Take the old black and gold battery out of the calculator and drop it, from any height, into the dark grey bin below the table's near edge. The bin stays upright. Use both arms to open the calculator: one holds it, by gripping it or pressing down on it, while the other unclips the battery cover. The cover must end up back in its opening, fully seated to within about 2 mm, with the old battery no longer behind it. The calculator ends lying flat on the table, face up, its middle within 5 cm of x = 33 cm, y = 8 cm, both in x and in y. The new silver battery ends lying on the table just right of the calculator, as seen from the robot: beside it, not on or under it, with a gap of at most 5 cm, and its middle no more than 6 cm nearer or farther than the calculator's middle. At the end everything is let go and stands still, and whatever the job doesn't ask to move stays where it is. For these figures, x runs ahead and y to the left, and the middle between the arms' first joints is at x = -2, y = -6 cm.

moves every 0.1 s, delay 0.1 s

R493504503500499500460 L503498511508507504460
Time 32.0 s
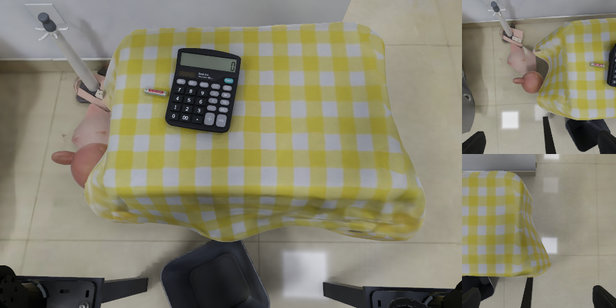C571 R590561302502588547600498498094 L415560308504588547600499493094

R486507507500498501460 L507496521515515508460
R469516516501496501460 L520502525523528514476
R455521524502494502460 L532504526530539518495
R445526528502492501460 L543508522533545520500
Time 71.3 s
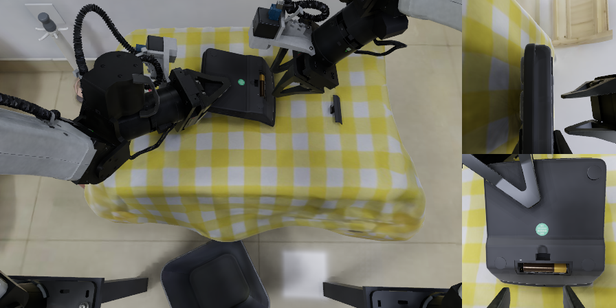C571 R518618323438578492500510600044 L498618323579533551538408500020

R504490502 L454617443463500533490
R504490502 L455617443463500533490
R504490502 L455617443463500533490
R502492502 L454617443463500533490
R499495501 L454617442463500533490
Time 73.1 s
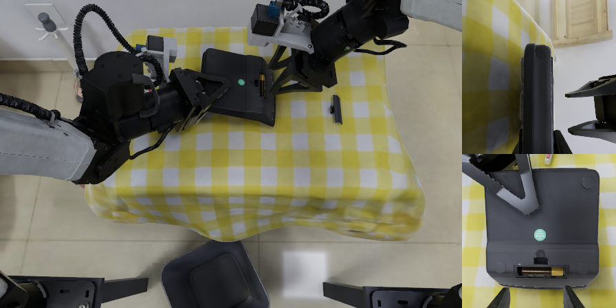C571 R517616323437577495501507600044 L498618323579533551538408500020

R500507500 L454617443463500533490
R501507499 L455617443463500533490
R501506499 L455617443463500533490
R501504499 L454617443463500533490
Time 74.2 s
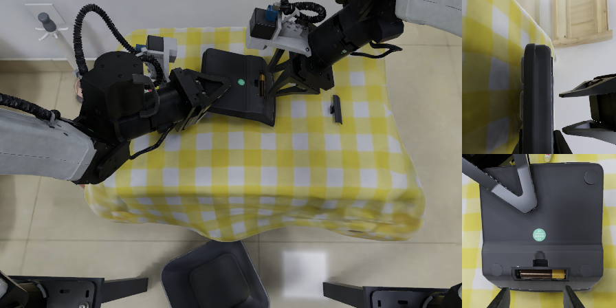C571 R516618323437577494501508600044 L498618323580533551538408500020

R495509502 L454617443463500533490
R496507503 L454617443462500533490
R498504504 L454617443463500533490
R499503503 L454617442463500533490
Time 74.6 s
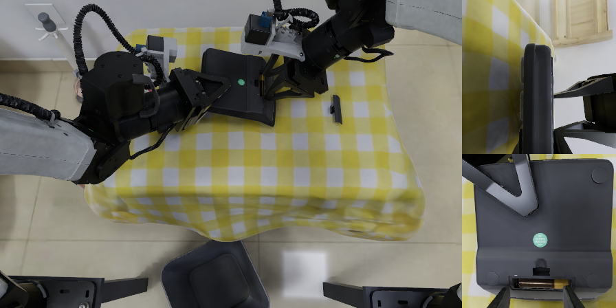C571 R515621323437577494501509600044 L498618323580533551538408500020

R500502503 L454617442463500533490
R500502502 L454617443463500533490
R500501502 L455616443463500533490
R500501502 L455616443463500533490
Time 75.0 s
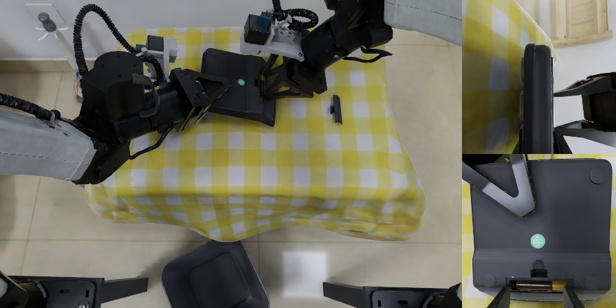C571 R515621324437577494501509600044 L498618323580533551538408500020

L455617443463500533490
L454617443463500533490
L454617443463500533490
L454618443462500533490
R500500502 L454617443463500533490
R500500503 L454617442462500533490
R500500505 L454617442462500533490
R500500507 L454617443463500533490
R500501508502500500500 L454618443463500533490
R499502508503500500500 L454618442462500533490
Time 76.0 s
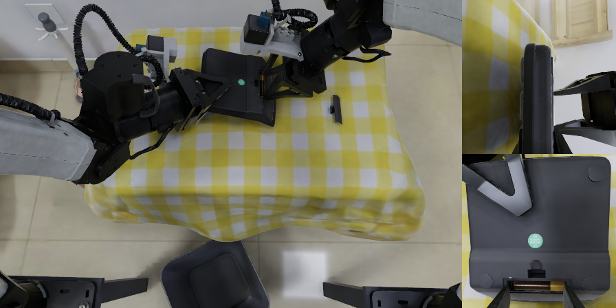C571 R515622324437578494501509600044 L498618323580533551538408500020

R498504506505500501500 L454617443463500533490
R497506505506501501500 L454617443463500533490
R497507504506501500500 L454617443462500533490
R496507503506501500500 L455617443463500533490
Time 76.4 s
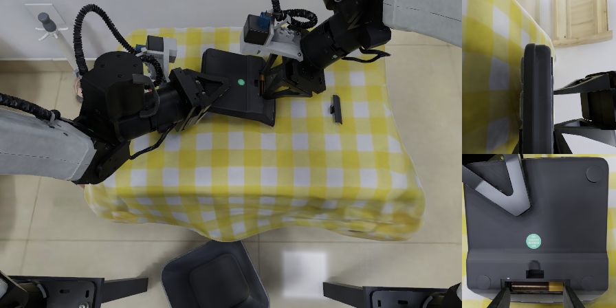C571 R514622324437577495502507600044 L498618323579533551538408500020

R497505502505501499500 L455617442463501533490
R498504502504501499500 L454617442463501533490
R498504502503501499500 L455617442463501533490
R498504502503501498500 L455617442463501533490
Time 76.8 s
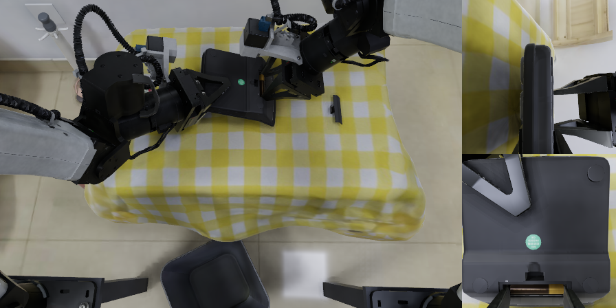C571 R514623324436577497502505600044 L498618323579533551538408501020

R498503502503501498500 L455617442463500533490
R498503502503501498500 L455617442463501533490
R498503502503501498500 L455617442463501533490
R498503502503500498500 L455617442463501533490
R498503502503500498488 L455617442463501533490
R498504502503500498488 L454617442463501533490
R498503502503500499490 L455617442463501533490
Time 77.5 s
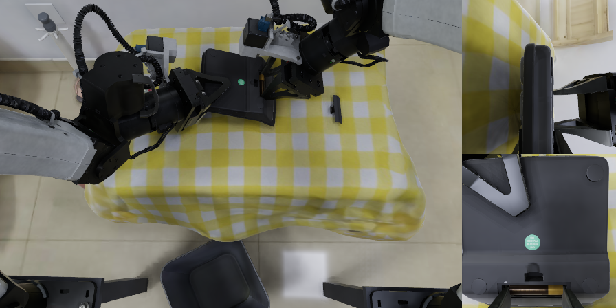C571 R514623324436577498502505600043 L498618323579533551538408501020

R498503502503500499491 L455617442463501533490
R498503502503500499491 L455617442463501533490
R498503502503500499490 L455617442463501533490
R499501501503500498490 L455617442463501533490
R499499500502500498490 L455617442463501533490
R500496500 L455617442463501533490
R502493500 L455617442463501533490
R503490500502500498490 L455617442463501533490
R504487499 L455617442463501533490
R506481500503500498490 L454617442463501533490
R509475500503500498490 L455617442463501533490
R510472500503500498490 L455617442463501533490
R511469500 L455617442463500533490
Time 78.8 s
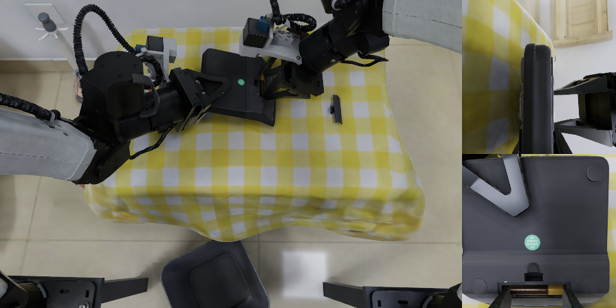C571 R514623324436577498502505600042 L498618323579533551538408501020

R510470499 L455617442463500533490
R509471499 L455617442463500533490
R508472499 L455617443463500533490
R508474499 L455617443463500533490
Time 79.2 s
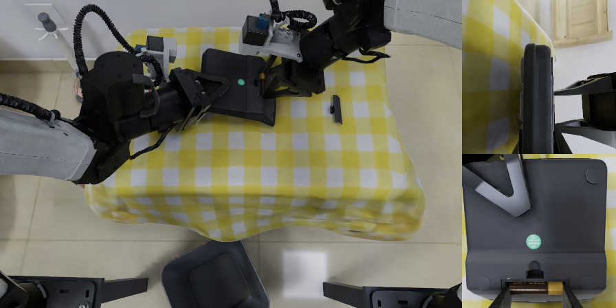C571 R515622324438578497502505600042 L498618323579533551538408500020

R507476501503499501490 L455617443463500533490
R506476502504499501490 L454617442463500533490
R505478503504500501490 L454617442463500533490
R503485502503500501490 L455617443463500533490
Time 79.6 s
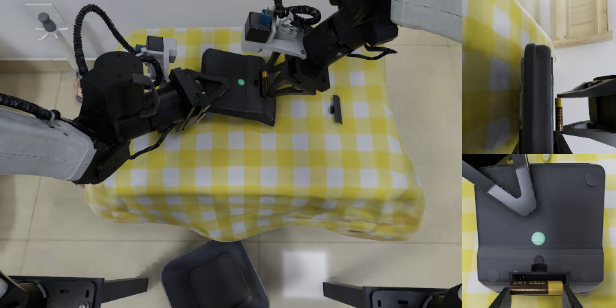C571 R516618324438578497502504600042 L498618323579533551538408500020

R502495500 L455616443463500533490
R501502500 L455616443463501533490
R500504500 L455617442463500533490
R500503500 L455617442463500533490
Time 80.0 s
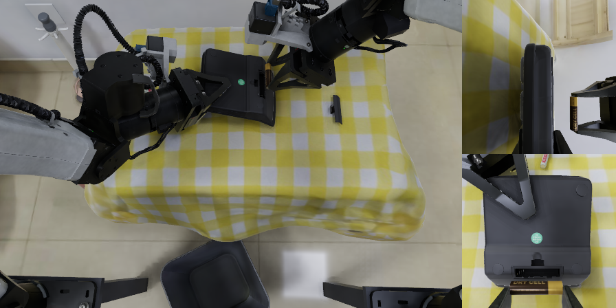C571 R516614324438578499501502600042 L498618323579533551538408500020

R499503500 L454617442463500533490
R499503501 L455617443463500533490
R500503501 L455616443463500533490
R500503501 L455616443463500533490
R500503501 L454617442463500533490
R499503500 L454617442463500533490
R499503500 L455617443463500533490
R500503501 L455616443463500533490
R500503501 L455616443463500533490
R499503500 L455617442463500533490
R499503500 L454617442463500533490
R500502500 L454617442463500533490
R499502500 L455616443463500533490
L455616443463500533490
L455616443463500533490
L454617442463500533490
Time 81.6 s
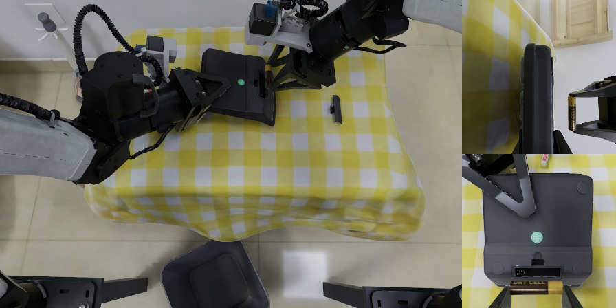C571 R516615324438578499501503600042 L498618323579533551538408500020

L455617442463500533490
R497499493498500499490 L455617443463500533490
R495498486497500497490 L455616443463500533490
R490496468494501493490 L455617443463500533490
R486494453491503488490 L455617442463500533490
R482494434488504484490 L454617442463500533490
R482490427489506482490 L454617443463500533490
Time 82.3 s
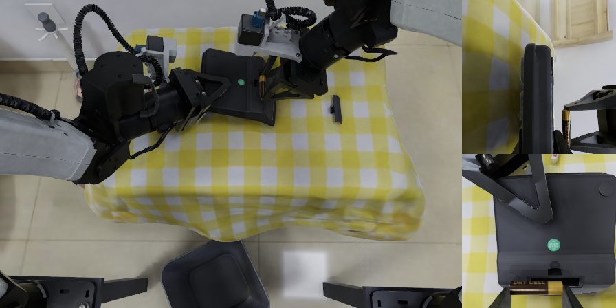C571 R513616317443582495502508600042 L498618323579533551538408500020

R485492426491507482490 L455616443463500533490
R488496428493507481490 L455616443463500533490
R489502430496508481490 L454617443463500533490
R490505432498508481490 L454617442463500533490
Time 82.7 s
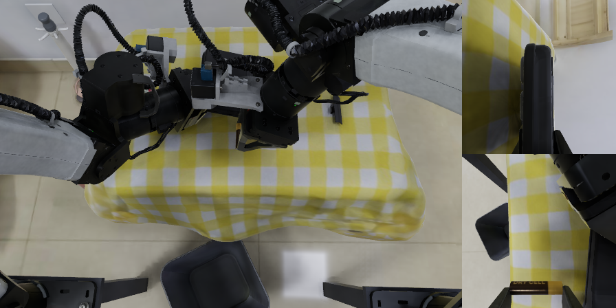C571 R503615295456589488505516599042 L498618323579533551538408500020

R490507433501508483490 L455617442463500533490
R489507437503508484490 L455617443463500533490
R489509439506508486490 L455616443463500533490
R487510442508508489490 L455617443463500533490
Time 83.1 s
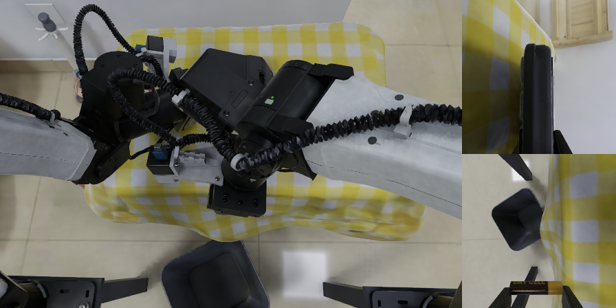C571 R495618272472595486508517598042 L498618323579533551538408500020

R487514444510508491490 L454617442463500533490
R483515446511507494490 L454617442463500533490
R481517451511503497490 L455617443463500533490
R482523453511500497490 L455616443463500533490
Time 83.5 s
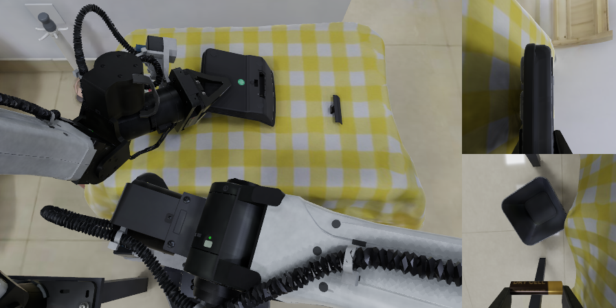C571 R490622249482598490508511599042 L498618323579533551538408500020

R487523467510499498490 L455616443463500533490
R489518479509499499490 L454617442463500533490
R492508494508501502490 L454617442463500533490
R494503503506502502490 L455617443463500533490
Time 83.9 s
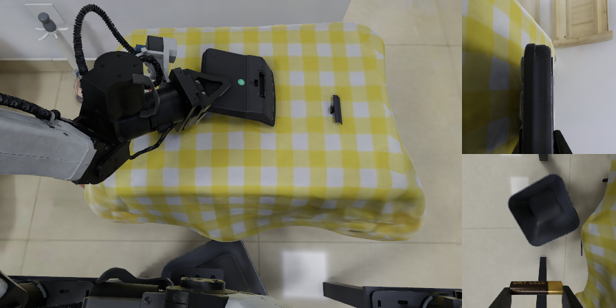C571 R486629235487599495503506600042 L498618323579533551538408500020

R495500506506502503490 L455616443463500533490
R497500506505502502490 L455616443463500533490
R497500504504501502490 L454617442463500533490
R498500504504501501490 L455617442463500533490
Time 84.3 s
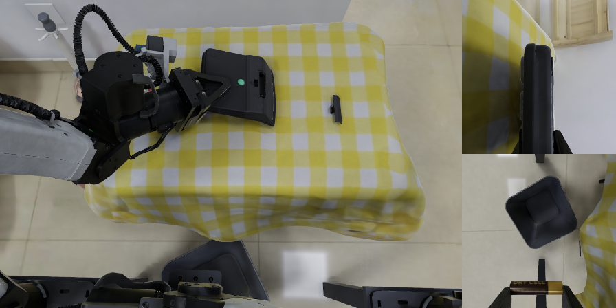C571 R485630236486599497504504600042 L498618323579533551538408500020

R499500504503501501490 L455617443463500533490
R500500502 L455616443463500533490
L455617443463500533490
L454617442463500533490
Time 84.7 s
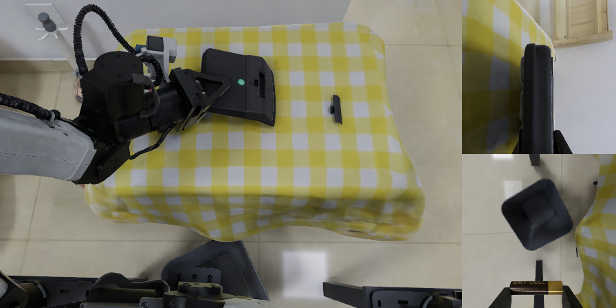C571 R484630237485599500506501600042 L498618323579533551538408500020

R502500499 L454617442463500533490
R502500498 L455617443463500533490
R502500498 L455616443463500533490
R501500498 L455616443463500533490
L455617443463500533490
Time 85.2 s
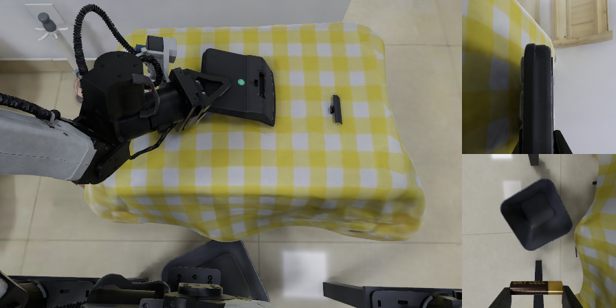C571 R485630237485599501505500600042 L498618323579533551538408500020

L455617442463500533490
L454617442463500533490
R500499500500500500530 L454617443463500533490
R500499500500500500530 L455616443463500533490
R500499500500500500519 L455616443463500533490
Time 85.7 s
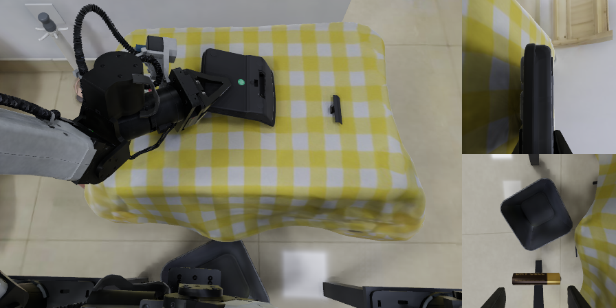C571 R485630237485599500505500600061 L498618323579533551538408500020

L455617443463500533490
R506495505500499500500 L454617443463500533490
R511491511500497499500 L454617442463500533490
R524481524499493499500 L454617442463500533490
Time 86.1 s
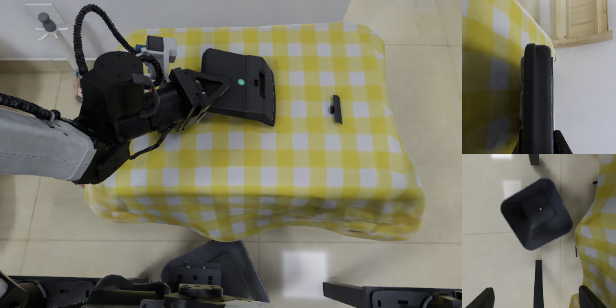C571 R485630237485599500505500600071 L498618323579533551538408500020

R533470536497489499500 L455617443463500533490
R544466548496489500500 L455616443463500533490
R549467549494488500500 L455616443463500533490
R553475545493487500500 L454617442463500533490
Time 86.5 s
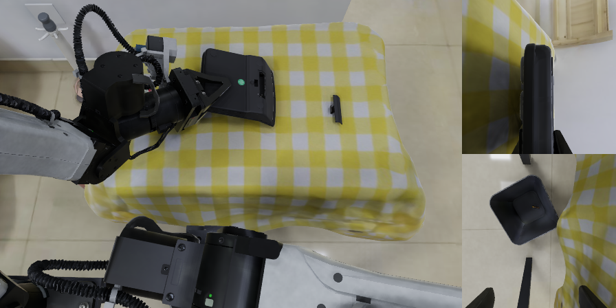C571 R493622251482598501502499600071 L498618323579533551538408500020

R553479542492487501500 L454617442463500533490
R553483541492487503500 L455617443463500533490
R552485541492488505500 L455616443463500533490
R551488540493488507500 L455617443463500533490
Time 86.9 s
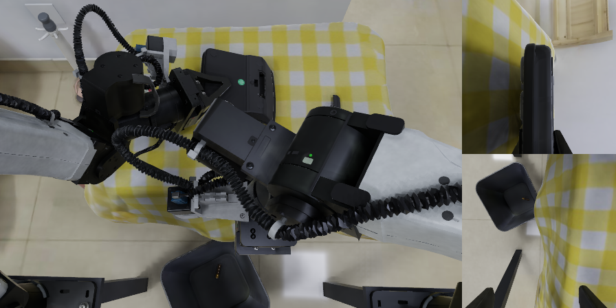C571 R508616270480598498499502600071 L498618323579533551538408500020

R550490539494489509500 L454617443463500533490
R548492539495490510500 L454617442463500533490
R545494539496490512500 L454617442463500533490
R542497541498491513500 L455617443463500533490
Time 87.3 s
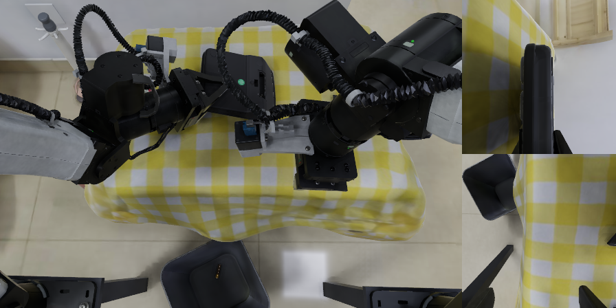C571 R526614288474597496498504600071 L498618323579533551538408500020

R539501545499493514500 L455616443463500533490
R537506547501496515500 L455616443463500533490
R536509549502499515500 L454617442463500533490
R527512545503501514500 L454617442463500533490
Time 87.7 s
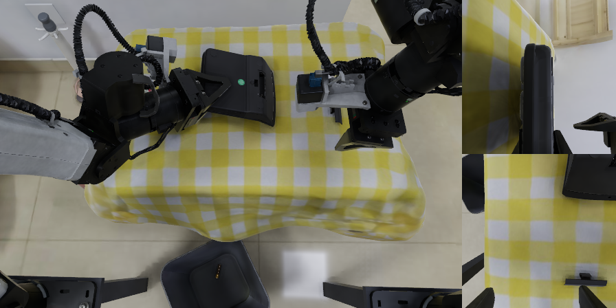C571 R543617303466594496500504600071 L498618323579533551538408500020

R517514544504502514500 L455617443463500533490
R503513533504500512500 L455616443463500533490
R494511526504499510500 L455616443463500533490
R490506519504498508500 L454617442463500533490
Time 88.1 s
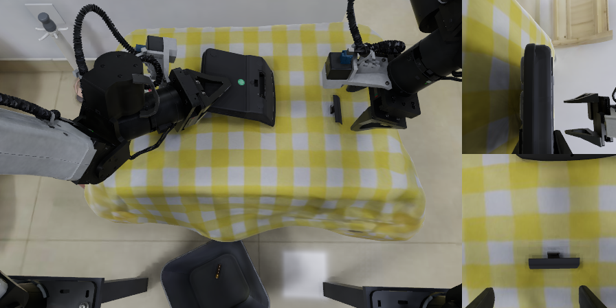C571 R551625314460592498505504600071 L498618323579533551538408500020

R490503516503498507500 L454617442463500533490
R491499512502498507500 L455617443463500533490
R493497509502498507500 L455616443463500533490
R494496508501499507500 L455616443463500533490
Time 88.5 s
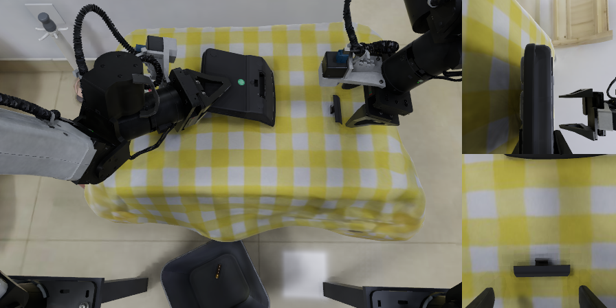C571 R551627316459591500505502600071 L498618323579533551538408500020

R493495506501499506500 L454617442463500533490
R493496506501498506500 L455617442463500533490
R494496505500498506500 L455617443463500533490
R495496505500499506500 L455616443463500533490
R494496505500499506500 L455617443463500533490
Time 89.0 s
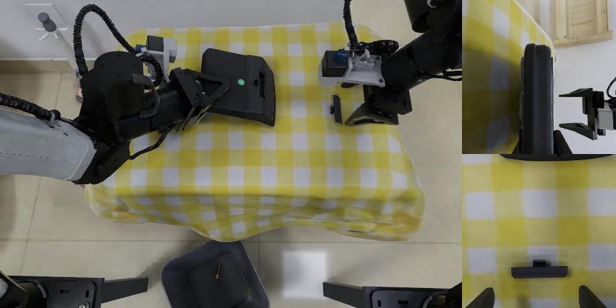C571 R550627317458591501504501600071 L498618323579533551538408500020

R495496503500499505500 L454617442463500533490
R497498502500499503500 L455617442463500533490
L455617443463500533490
L455616443463500533490
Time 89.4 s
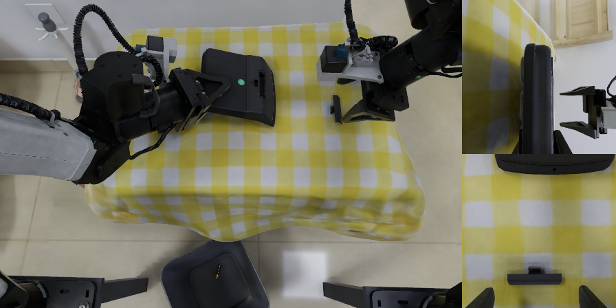C571 R548626318454589501503500600071 L498618323579533551538408500020

L455617443463500533490
R502500499 L454617443463500533490
R502500499 L454617443463500533490
L454617442463500533490
L455617443463500533490
L455617443463500533490
L455617443463500533490
L454617442463500533490
R501502498499500501500 L454617442463500533490
R501504498 L455617443463500533490
R501508498499500504500 L455616443463500533490
